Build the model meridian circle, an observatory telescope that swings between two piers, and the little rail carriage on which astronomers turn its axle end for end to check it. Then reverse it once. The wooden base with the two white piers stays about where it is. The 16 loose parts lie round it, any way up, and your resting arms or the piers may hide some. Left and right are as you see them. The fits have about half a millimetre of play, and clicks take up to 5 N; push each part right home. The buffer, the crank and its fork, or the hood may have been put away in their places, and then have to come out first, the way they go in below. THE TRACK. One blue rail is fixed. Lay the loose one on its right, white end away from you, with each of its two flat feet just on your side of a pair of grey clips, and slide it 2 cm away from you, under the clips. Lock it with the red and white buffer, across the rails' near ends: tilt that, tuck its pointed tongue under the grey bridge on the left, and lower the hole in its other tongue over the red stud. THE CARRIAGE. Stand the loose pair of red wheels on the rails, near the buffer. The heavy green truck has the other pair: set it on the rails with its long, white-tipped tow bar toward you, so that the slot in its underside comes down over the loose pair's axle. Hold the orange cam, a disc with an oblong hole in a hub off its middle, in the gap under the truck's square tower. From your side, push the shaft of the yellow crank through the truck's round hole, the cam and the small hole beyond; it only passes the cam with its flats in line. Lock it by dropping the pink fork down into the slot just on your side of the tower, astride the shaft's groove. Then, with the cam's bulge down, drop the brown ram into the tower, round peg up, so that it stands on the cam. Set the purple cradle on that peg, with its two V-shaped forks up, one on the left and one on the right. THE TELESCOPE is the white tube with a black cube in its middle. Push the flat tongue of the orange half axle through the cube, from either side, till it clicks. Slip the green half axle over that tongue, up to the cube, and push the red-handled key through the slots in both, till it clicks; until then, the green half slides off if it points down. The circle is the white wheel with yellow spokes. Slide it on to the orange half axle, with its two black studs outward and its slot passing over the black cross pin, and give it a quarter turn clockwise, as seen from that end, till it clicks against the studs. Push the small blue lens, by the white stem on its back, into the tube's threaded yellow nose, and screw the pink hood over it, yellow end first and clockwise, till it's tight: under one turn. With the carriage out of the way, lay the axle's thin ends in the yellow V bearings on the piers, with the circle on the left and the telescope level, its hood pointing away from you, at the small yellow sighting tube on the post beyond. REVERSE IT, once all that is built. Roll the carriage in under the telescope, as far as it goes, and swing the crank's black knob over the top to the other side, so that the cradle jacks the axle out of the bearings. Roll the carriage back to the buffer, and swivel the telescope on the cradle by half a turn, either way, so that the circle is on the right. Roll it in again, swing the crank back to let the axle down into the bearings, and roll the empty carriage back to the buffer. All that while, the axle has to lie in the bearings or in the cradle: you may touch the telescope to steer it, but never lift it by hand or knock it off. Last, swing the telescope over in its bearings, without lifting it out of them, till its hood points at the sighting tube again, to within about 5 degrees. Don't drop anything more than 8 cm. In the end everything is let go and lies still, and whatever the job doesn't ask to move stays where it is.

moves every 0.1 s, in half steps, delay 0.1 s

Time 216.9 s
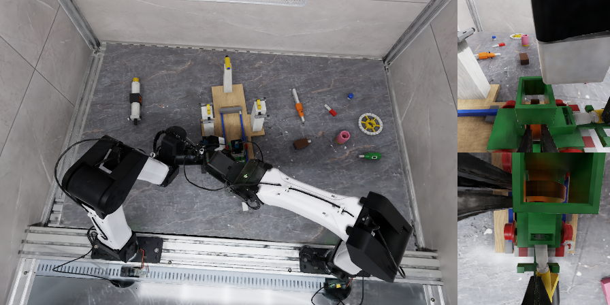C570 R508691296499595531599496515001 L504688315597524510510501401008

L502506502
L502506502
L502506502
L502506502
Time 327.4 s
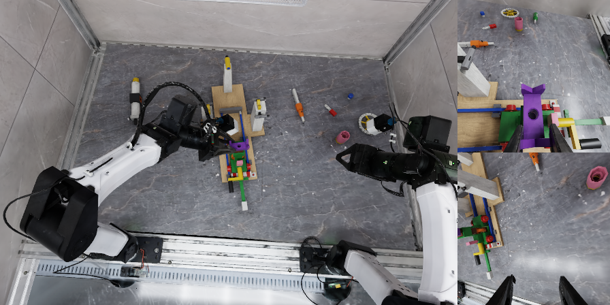C570 R576658302466585541590541488047 L505671315585553501507490401026

L500508500
L500508500
L502506500
hold
hold
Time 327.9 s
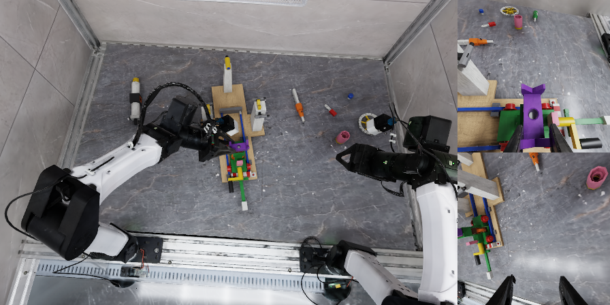C570 R576658302466585541590541488047 L505672315585553500507489401026

hold
L500504500
L500510500
L500512500
L498512500
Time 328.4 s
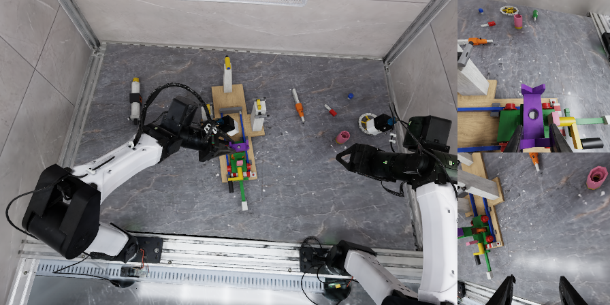C570 R576658302466585541590541488047 L505673315585553500507490401026

L498510498
L498506498
L498506498
L498506498
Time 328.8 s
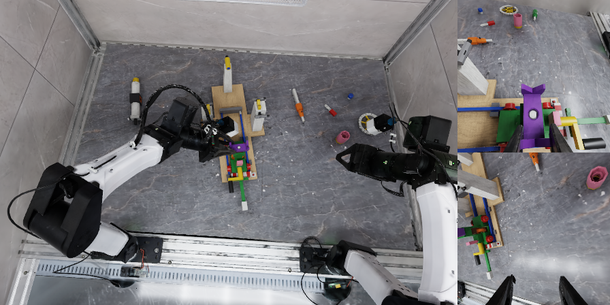C570 R576658302466585541590541488047 L505674315585553500507490401026

L498506498
L498506498
L498506498
L498506498
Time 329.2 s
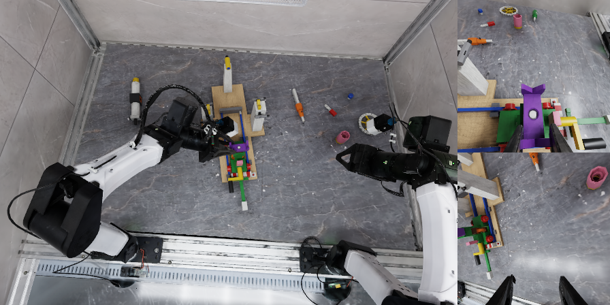C570 R576658302466585541590541488047 L505674315585552500506490401026

L498506498
L498506498
L498506498
L498506498
L498506498
L498506498
L500502500
L500498502500500500490
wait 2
L500498502500500500523
